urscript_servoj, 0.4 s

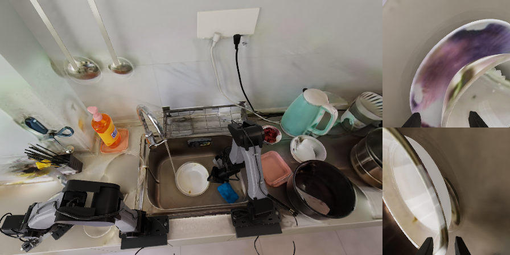R joints 8 140 38 18 -37 16, 233 -87 -158, 0 62 -78, -11 -78 -62, 25. L joints 89 89 54 -40 15 -46, 44 539 70, 25 24 -94, 70 63 34, 53. Camera -141 26 902, 57 -3 -82, -9 -100 -3
servoj([0.1415, 2.4392, 0.6650, 0.3203, -0.6539, 0.2831]) # right
rq_move(186) # right
servoj([1.5475, 1.5526, 0.9368, -0.6901, 0.2554, -0.7962]) # left
rq_move(109) # left

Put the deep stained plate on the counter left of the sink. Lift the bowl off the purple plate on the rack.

servoj([0.1737, 2.4890, 0.7053, 0.3972, -0.6178, 0.3267]) # right
rq_move(182) # right
rq_move(112) # left
